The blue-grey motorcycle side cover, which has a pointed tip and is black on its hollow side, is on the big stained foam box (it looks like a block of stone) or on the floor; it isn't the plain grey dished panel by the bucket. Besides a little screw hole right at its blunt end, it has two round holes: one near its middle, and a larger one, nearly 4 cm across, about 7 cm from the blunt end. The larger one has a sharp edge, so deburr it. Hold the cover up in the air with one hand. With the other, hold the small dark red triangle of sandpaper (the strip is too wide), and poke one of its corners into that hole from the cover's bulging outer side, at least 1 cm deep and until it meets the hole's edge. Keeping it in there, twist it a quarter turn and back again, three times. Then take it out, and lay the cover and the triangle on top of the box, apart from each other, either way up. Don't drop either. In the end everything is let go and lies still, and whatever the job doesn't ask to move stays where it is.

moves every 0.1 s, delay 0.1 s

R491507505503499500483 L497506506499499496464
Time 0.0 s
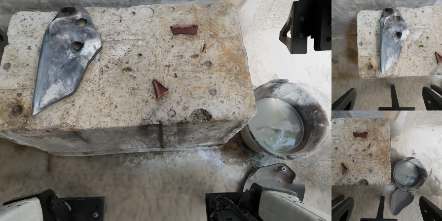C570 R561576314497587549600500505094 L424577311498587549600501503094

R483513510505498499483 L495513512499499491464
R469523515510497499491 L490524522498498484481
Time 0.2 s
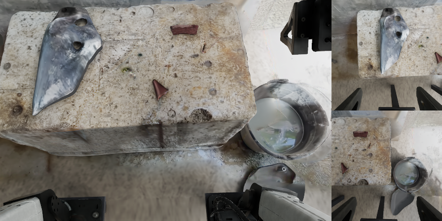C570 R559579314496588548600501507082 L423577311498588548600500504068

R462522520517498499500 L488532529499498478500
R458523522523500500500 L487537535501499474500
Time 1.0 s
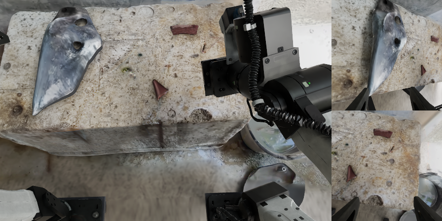C570 R531611318489577563597495522078 L412605328535582545587454516058

R462513514529505509500 L494535538512499468500
R460511509528505510500 L491532535513497467500
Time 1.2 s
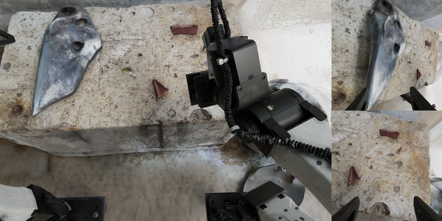C570 R525620317488572569597494524078 L410613334546575547580442515059

R459509506526505511500 L488529534514495466500
R459512502523506512500 L487528529514494465500
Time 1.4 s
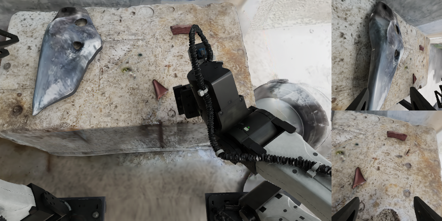C570 R518626316485565574596493526078 L407620339555566551571431514059

R460513498521506512500 L486526527514494465500
R466510500519506513500 L490526521513496469500
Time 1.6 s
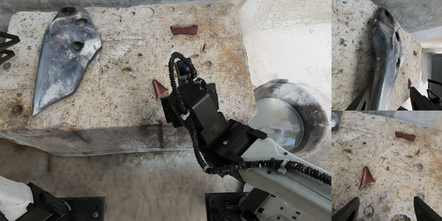C570 R511633314483560578596491528078 L404627343562555556559421514059

R471506503518507514500 L494525518512497473500
R481498511515507514500 L500517513510499480500
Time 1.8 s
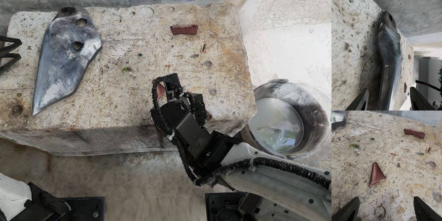C570 R505639311481556581595491529078 L403634346567545559547413513059

R486494514513507512500 L503511510509500486500
R493487514510506511500 L504502506507500490500
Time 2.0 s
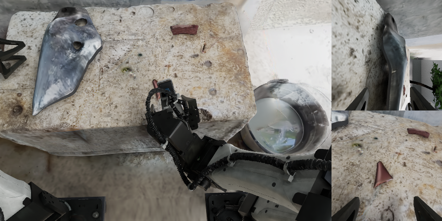C570 R503642312481552583596492527078 L402638348569538561541409510058

R496486510508505509500 L504498503505500491500
R498486507506504507500 L505497500503500491500
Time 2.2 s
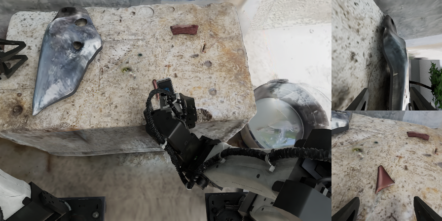C570 R501642313480549585596494526078 L402639349570535562540409507058

R501490505505504505500 L505498499501500491500
R502493504504504504500 L506499498500500491500
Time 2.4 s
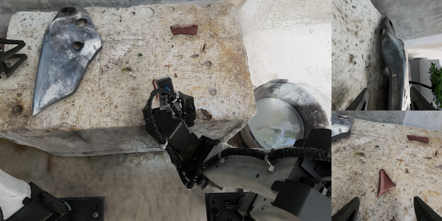C570 R501640314479547586597496526078 L402639349570534563540409505058

R503493503503504503500 L506500498500500491500
R502496502502504502500 L505500498499500493500
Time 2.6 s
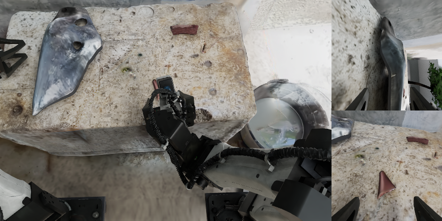C570 R501639314479545587597497525078 L402638349570533563538408505058

R502498501501502501500 L503500498499500495500
L502499499
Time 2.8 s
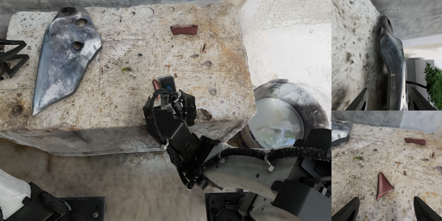C570 R501639315481544588597498523078 L403639349571530563535407505058

hold
hold
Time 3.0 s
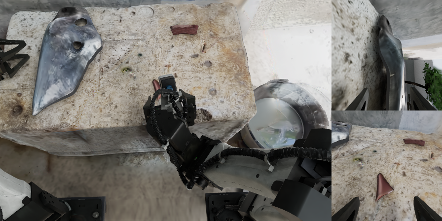C570 R501638315481544588598498522078 L403638349572529563534406505058

hold
hold
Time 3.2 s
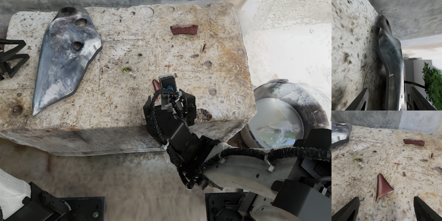C570 R501638315481543588598498522078 L403638349572529563534406504058

R497506507 L508505502500502500500
R494512515500500500500 L515508504500505500500
R492516521 L521510506500506500500
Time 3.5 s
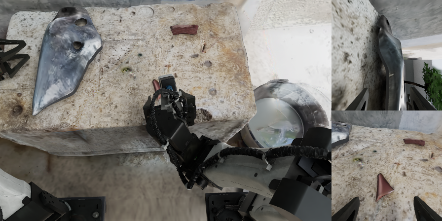C570 R501640315481544588598498522078 L404639349572529563533406505058

R489512525501499503500 L526510508501508501500
R484503526503498506500 L527504509502508502500
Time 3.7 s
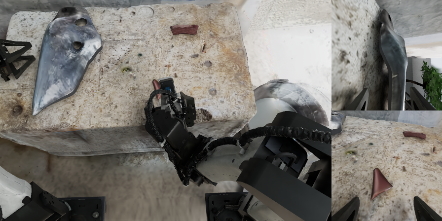C570 R502646317485547587598495520078 L407641350574529560532405505058

R481501524504496507500 L525501508503508502500
R483501519503496506500 L524499508503508503500
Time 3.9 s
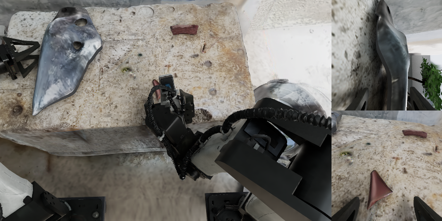C570 R502648320485546587598496519078 L412642351577529557532405505058

R485502515503496505500 L524498507503507502500
R487501512503496504500 L523497507503507502500
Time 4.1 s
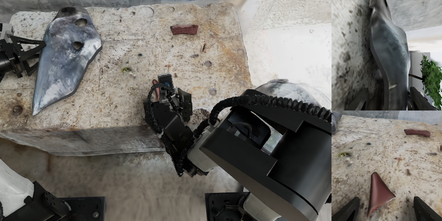C570 R501650322484545588598498519078 L416642351579529554532405503058

R488502509502496503500 L522496507503507502500
R491504507501496502500 L519495506503506502500
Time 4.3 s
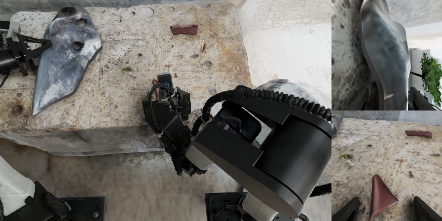C570 R500650323483543588598499519078 L420642352581529551532405502058

R492506506500496501500 L515495505504505502500
R493506505499496500500 L509495504504503502500
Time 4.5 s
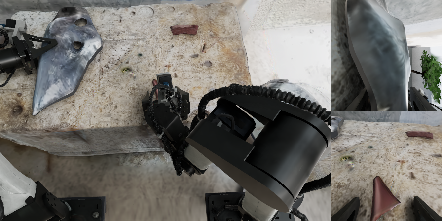C570 R499650323482542589598501519078 L423642353583529549532405501058

R494506504498496499500 L504495503503502502500
R495506503497496499500 L501495503503501502500
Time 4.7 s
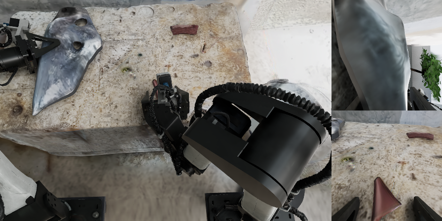C570 R499650323482541589598501519078 L425642353583529548532405501058

R495506503497497499500 L500495503503501502500
R495506503497497499500 L500495503503501502500
R495506503497497499500 L500495503503501502500
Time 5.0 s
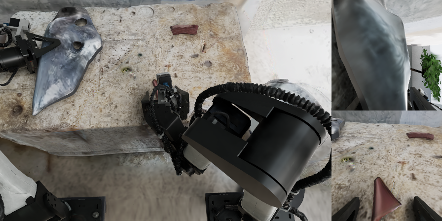C570 R499650324482541589598501520078 L425642353583529548532405501058

R496506502497497498500 L500495503503501502500
R497506500498497498500 L500495503503501502500
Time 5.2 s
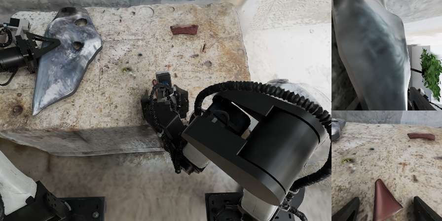C570 R498650324481541589598501520078 L425642353583529548532405501058

R499506499498498498500 L500495503503501502500
R500506498498499498500 L499495502503501502500
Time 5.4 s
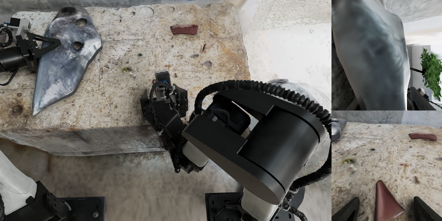C570 R498650325481541589598501521078 L425642353583529547533405500058

R500506498 L499496502
R500506498 L499497501
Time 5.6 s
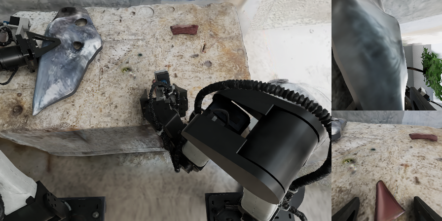C570 R498650325480541589598501521078 L425642353583529547534406498058

R501505498
R501506497
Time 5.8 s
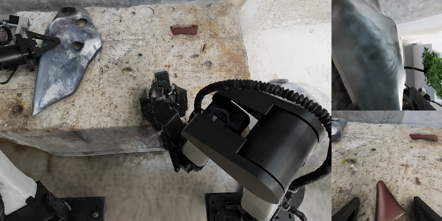C570 R497650325480541589598501521078 L425641354583529547534406497058

R502505497
R502505497498499499460 L501496500500499500494
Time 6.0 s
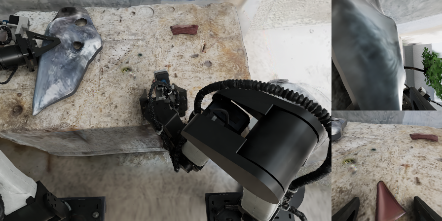C570 R497650325480541589598501521078 L425641353583529547534406497058

R502505497498499499460 L502492500500499500494
R502505497498500499460 L505485499500499500492
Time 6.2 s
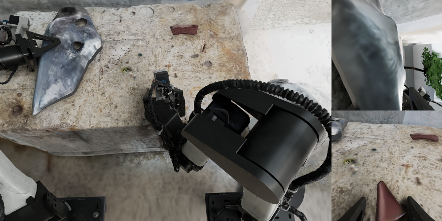C570 R497650325480541589598501522049 L425641353583529547534406497055

R503505497498500499460 L508478499500500500495
R503505497498500499462 L514466499501500500489
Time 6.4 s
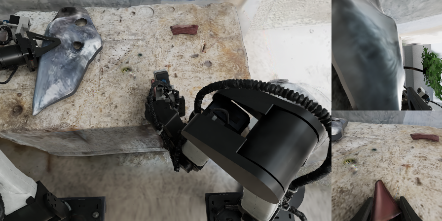C570 R497650325480541589598501522038 L425640353583529547533406498050

R502505497498500499462 L519458499501499501492
R502505497498500499463 L526454498500499500488
